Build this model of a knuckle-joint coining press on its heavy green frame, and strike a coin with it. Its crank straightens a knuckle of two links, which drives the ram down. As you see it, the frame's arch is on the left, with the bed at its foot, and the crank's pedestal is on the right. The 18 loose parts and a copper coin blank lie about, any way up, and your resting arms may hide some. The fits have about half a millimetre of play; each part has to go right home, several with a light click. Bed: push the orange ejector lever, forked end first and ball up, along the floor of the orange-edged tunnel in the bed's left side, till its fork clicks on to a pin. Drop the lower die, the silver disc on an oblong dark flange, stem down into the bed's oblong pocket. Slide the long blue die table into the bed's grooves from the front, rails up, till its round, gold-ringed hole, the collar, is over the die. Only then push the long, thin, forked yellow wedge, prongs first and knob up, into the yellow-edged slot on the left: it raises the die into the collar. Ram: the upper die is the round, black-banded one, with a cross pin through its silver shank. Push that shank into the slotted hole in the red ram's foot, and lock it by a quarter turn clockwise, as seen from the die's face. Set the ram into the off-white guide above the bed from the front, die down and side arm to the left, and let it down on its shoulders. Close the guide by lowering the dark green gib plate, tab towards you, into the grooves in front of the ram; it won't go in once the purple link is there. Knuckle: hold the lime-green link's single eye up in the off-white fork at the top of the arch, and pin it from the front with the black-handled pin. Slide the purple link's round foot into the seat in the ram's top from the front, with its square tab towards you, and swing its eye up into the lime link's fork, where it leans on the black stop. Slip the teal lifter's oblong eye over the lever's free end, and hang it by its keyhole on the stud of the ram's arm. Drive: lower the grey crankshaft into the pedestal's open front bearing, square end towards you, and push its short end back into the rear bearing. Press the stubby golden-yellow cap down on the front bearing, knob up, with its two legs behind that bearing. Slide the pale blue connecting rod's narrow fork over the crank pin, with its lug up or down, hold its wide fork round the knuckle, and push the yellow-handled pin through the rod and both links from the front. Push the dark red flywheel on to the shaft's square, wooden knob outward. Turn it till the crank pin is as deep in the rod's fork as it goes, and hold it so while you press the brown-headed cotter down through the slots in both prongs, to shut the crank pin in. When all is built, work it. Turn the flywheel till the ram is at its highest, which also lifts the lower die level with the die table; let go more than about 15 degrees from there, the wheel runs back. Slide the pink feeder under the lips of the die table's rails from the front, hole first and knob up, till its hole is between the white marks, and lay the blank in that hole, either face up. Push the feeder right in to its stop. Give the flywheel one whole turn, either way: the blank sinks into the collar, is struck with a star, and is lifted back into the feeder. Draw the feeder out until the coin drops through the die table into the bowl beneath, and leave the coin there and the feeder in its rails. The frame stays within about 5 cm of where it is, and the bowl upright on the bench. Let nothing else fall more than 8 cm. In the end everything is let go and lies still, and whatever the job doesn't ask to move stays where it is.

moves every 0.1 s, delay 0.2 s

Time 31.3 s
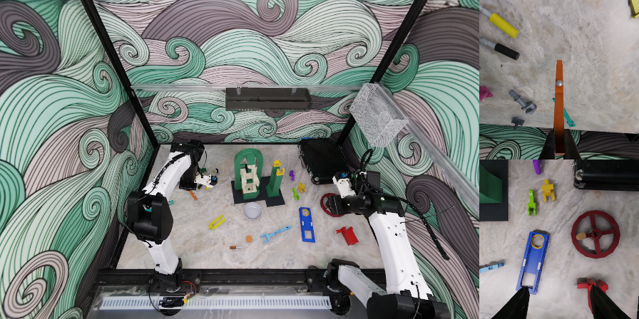C550 R596676341493587548599501514060 L447685363484599504506505400010

L532490506502491471491
L531492509502494470491
L530494511502496469491
L528498511502497468491
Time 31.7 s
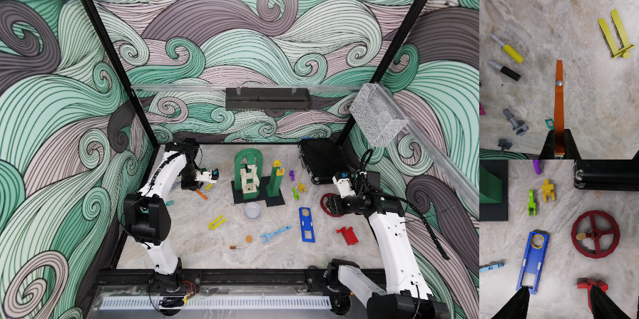C550 R596676341493587548599501514060 L453685362508600502515501401010

L526503510502499468491
L526507508502501467491
L526506509503501467491
L527504509503500468491
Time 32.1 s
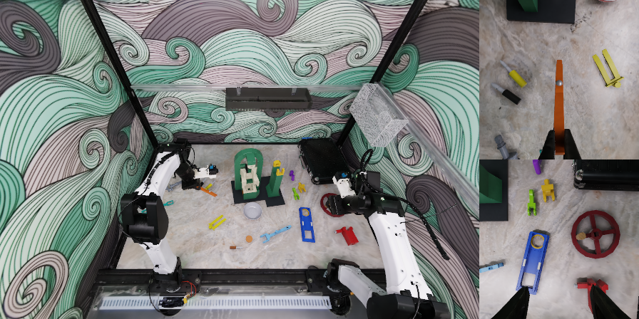C550 R596676341493587548599501514060 L458687364534594503520496402010

L527502509504499469491
L525500509503499472491
L523499508503498474491
L520497509503498477491
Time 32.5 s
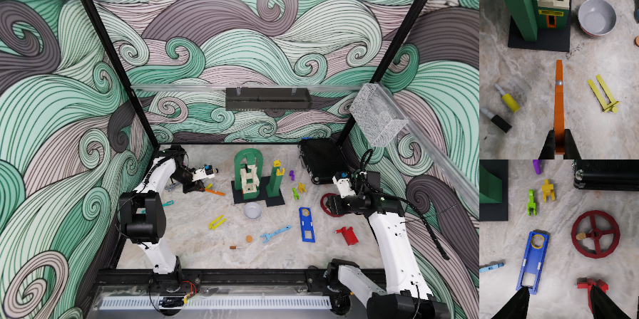C550 R596676341493587548599501514060 L463690364557582505521491403010

L518499507502498479491
L516498507501498482491
L514498507501498483491
L512498507500498485491
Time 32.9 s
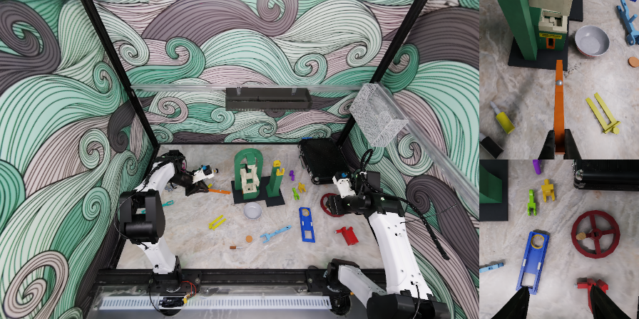C550 R596676341493587548599501514060 L466691364569572507521490403010

L511500506499498486491
L510501505499498486491
L509503505498498486491
L509504505498498487491
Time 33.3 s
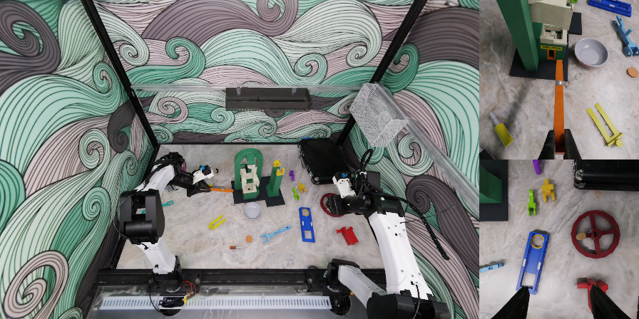C550 R596676341493587548599501514060 L468691365575565510521490403010

L508504506498499487491
L508505505499499487491
L508505505499499487491
L507507505500499487491
